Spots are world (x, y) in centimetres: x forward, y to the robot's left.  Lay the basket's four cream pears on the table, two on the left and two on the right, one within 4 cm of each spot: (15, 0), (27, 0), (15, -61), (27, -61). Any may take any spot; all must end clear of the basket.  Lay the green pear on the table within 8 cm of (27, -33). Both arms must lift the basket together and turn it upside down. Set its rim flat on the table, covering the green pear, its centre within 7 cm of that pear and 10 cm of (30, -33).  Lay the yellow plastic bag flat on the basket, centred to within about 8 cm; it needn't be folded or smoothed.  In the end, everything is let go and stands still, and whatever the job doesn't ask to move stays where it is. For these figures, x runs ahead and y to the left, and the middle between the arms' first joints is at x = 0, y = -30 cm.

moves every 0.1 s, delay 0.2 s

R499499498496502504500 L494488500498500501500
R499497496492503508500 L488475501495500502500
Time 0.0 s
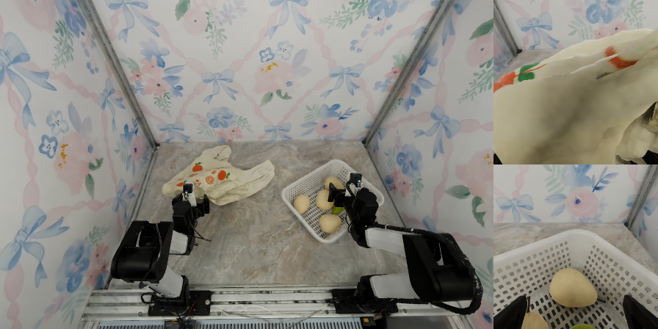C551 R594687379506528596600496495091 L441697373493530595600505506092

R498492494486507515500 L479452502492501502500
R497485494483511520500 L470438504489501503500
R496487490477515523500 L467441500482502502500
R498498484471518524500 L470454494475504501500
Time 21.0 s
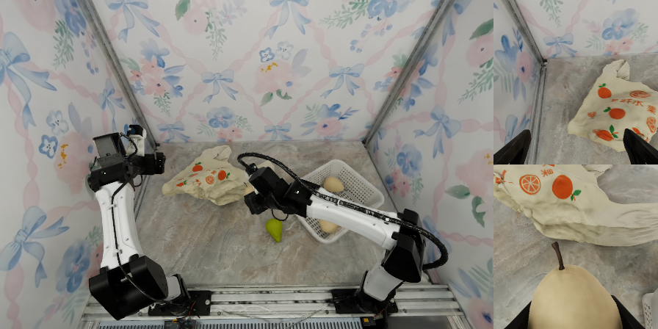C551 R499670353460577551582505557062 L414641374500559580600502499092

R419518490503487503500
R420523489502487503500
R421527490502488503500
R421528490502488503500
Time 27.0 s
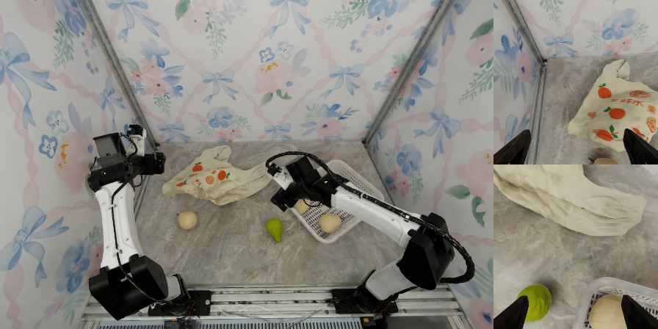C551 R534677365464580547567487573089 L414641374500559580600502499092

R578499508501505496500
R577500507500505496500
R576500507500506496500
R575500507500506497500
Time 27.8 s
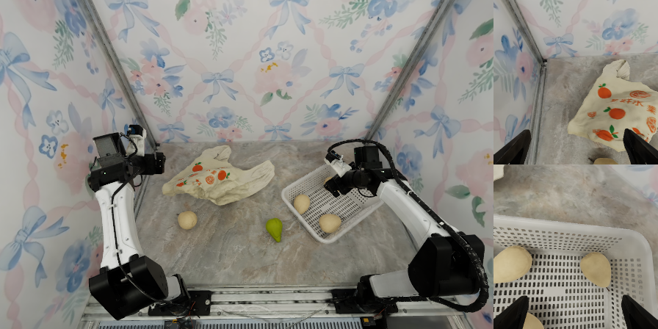C551 R585676377482580557581479555089 L414641374500559580600502499092

R513554520
R500551517501497501500
R497540517503498501500
R497516514505498501500
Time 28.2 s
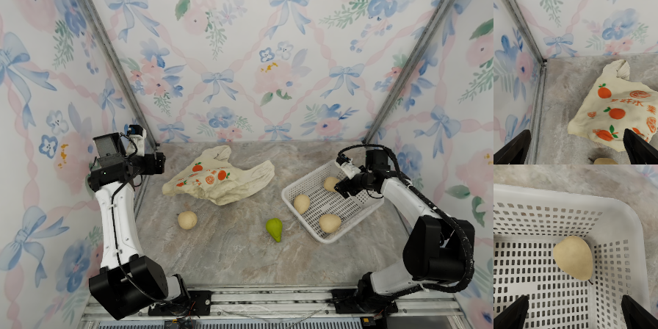C551 R596693382486583553582480554089 L414641374500559580600502499092

R497503511505498501500
R497498506504499501500
R497500502
R497501499
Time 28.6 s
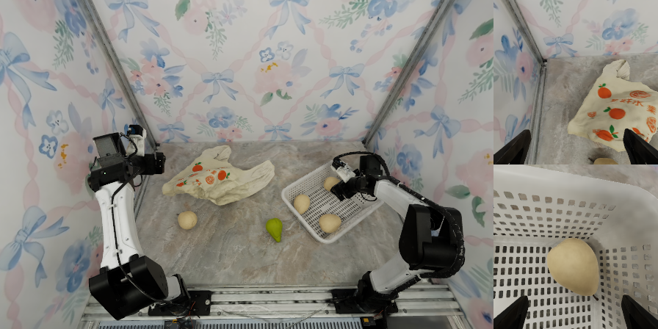C551 R596696385486581557582477553089 L414641374500559580600502499092

R497503497
R497503497
R497501498
R498500499
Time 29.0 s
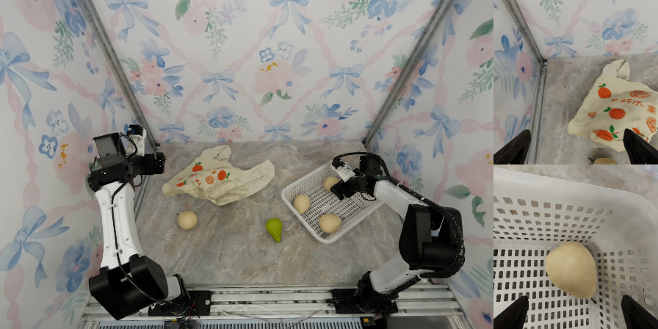C551 R596697386485581557581477553089 L414641374500559580600502499092

hold
hold
hold
hold
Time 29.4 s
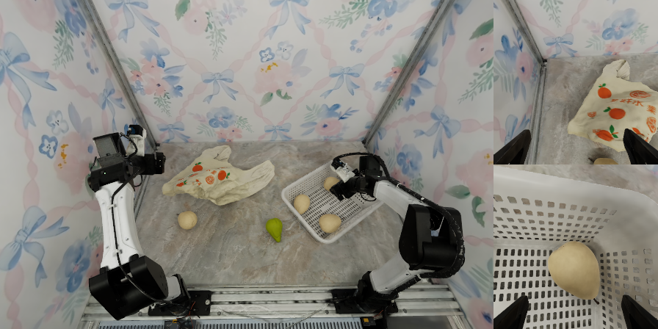C551 R595697385485581557581478554089 L414641374500559580600502499092

R499505503500495497500
R497510507501491494500
R495519513502488492500
R494525518502486491500
R495525521503490493500
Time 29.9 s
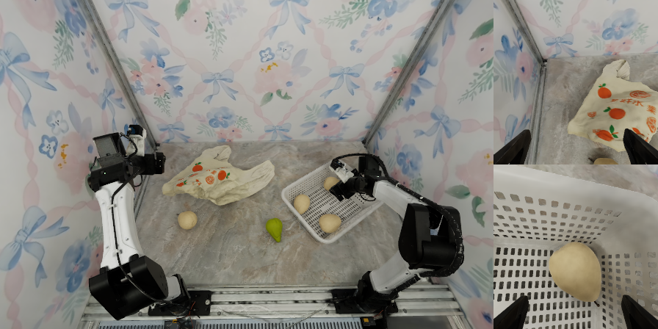C551 R594699386484581556577475558089 L414641374500559580600502499092

R497523523503494495500
R498516523504497497500
R499511523504499498500
R501502519504500498500
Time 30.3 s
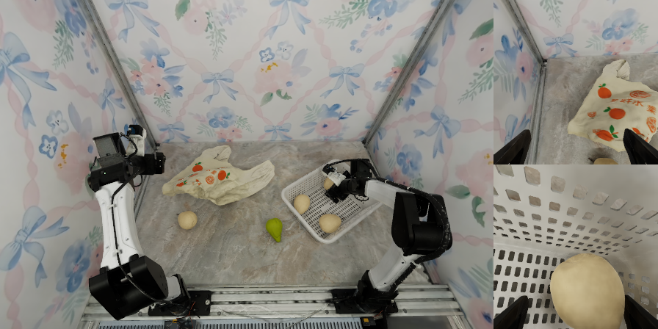C551 R592709390482583554571473565089 L414641374500559580600502499092

R502496516504500498500
R503496511503500498500
R504497509502501498500
R504497509
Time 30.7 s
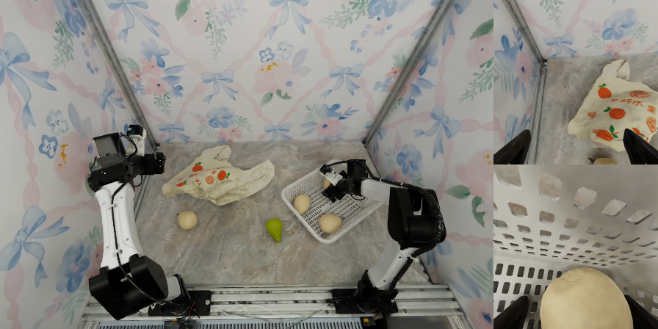C551 R591711392482582555570472565089 L414641374500559580600502499092

R504497508
R504498507
R503499504
R503500502
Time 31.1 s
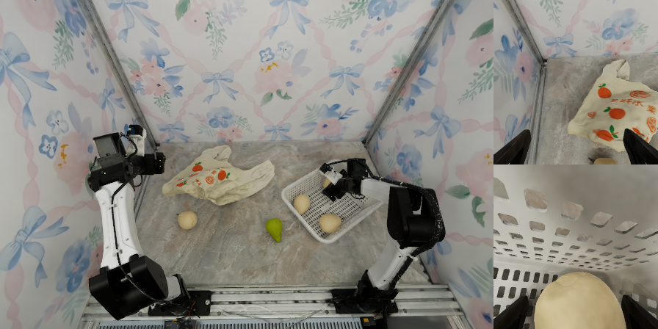C551 R591710394482581556571471565089 L414641374500559580600502499092

hold
hold
hold
hold
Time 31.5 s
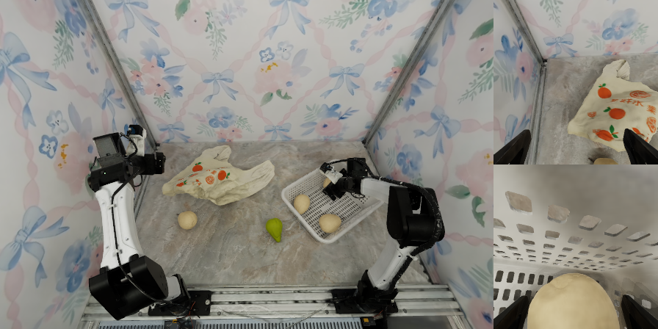C551 R592710395483581556571470564089 L414641374500559580600502499092

hold
R500500499500500500495
R500500499500500500495
R500500499500500500490
R500501499500500500490
R500501499500500500490
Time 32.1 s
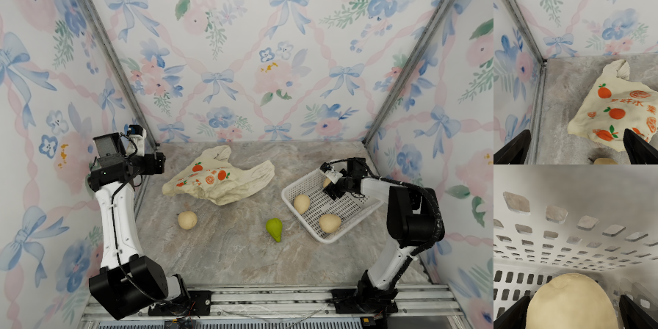C551 R592710395484581557570469564082 L414641374500559580600502499092

R500500499500500500490
R500501499500500500490
R500501499500500500490
R500501499500500500490
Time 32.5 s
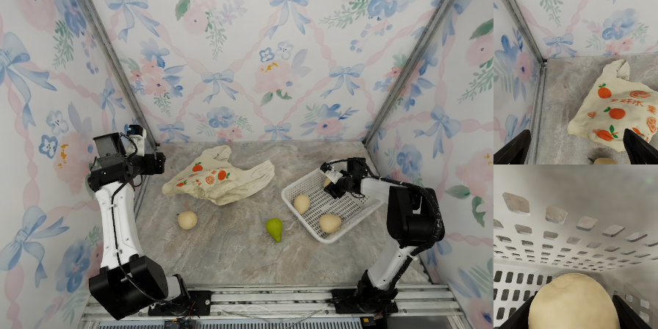C551 R592710395484581557570469564068 L414641374500559580600502499092

R500501499500500500490
R500501499500500500490
R500501499500500500490
R500501498499500500495
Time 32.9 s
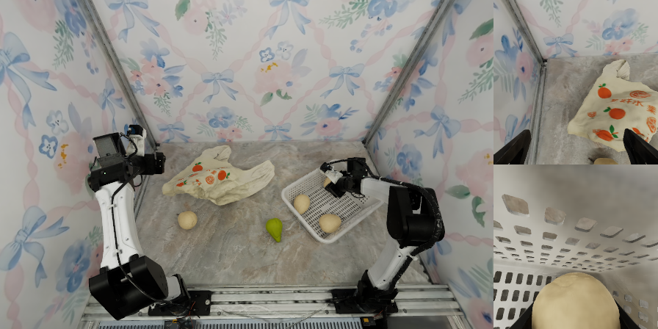C551 R592710395484581557570469564056 L414641374500559580600502499092

R500501498499500500495
R501488493499500500495
R502474489499500500505
R504450481
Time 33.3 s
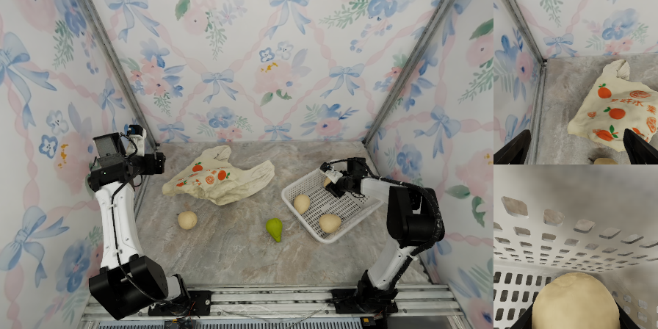C551 R592710395484581557570469564056 L414641374500559580600502499092

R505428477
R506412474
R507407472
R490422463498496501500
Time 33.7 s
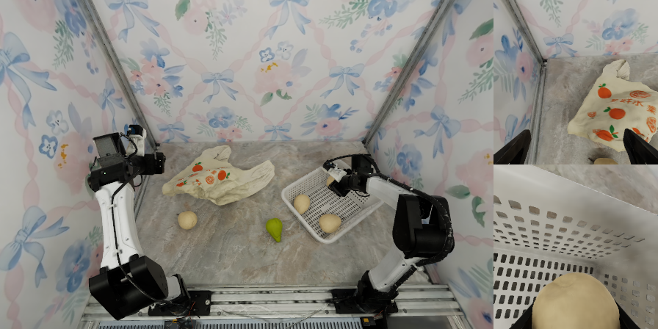C551 R593693390484580558570468564055 L414641374500559580600502499092

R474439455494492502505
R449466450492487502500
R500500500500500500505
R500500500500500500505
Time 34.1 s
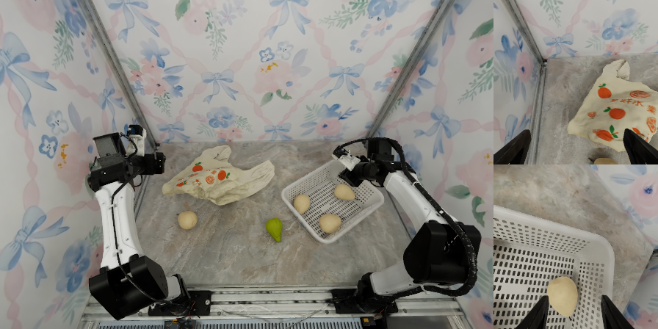C551 R591672384483578560568465565048 L414641374500559580600502499092

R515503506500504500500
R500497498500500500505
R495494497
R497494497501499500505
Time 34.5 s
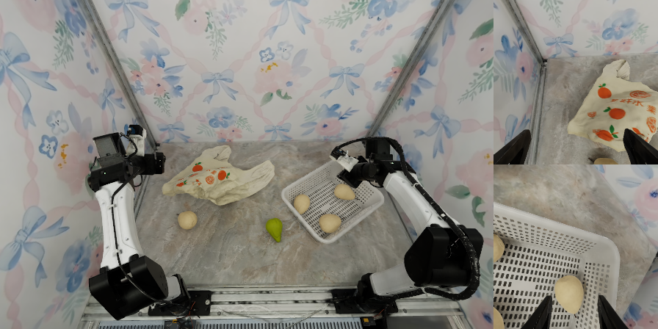C551 R589672383483579559567465566041 L414641374500559580600502499092

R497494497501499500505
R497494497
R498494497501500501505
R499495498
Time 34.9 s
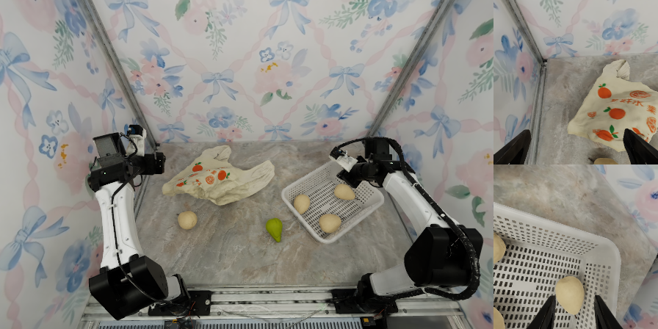C551 R589672383482579559566465566035 L414641374500559580600502499092

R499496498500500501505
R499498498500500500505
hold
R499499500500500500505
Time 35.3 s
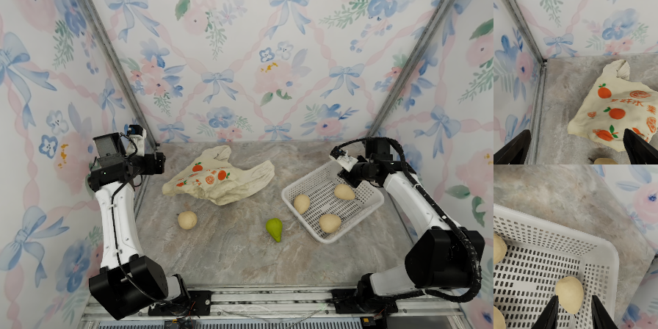C551 R589671382482579559566465566028 L414641374500559580600502499092

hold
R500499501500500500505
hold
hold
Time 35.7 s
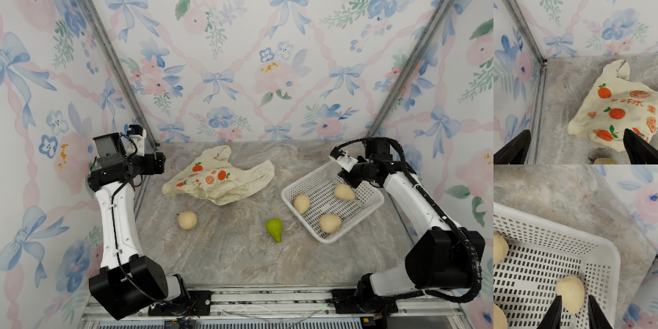C551 R588671382482579559566465567023 L414641374500559580600502499092

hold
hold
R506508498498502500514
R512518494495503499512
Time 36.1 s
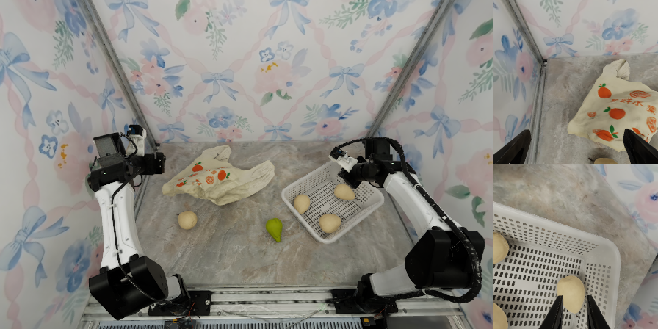C551 R588671382482579559566465567022 L414641374500559580600502499092

R523534488490506498530
R531550482486508497523
R535561480484509497531
R533565482483508497519
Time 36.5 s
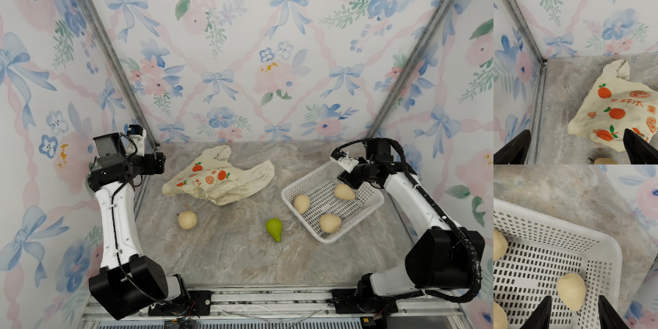C551 R592675380485581556568468565056 L414641374500559580600502499092

R523557491487505497514
R515547500492503498505
R509530503497501498500
R507519503
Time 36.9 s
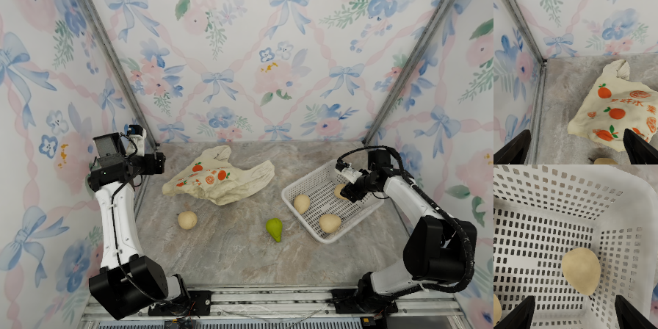C551 R599691376489589545572476565078 L414641374500559580600502499092

R507513501
R506513499
R506514497497501499500
R505513497497501499500
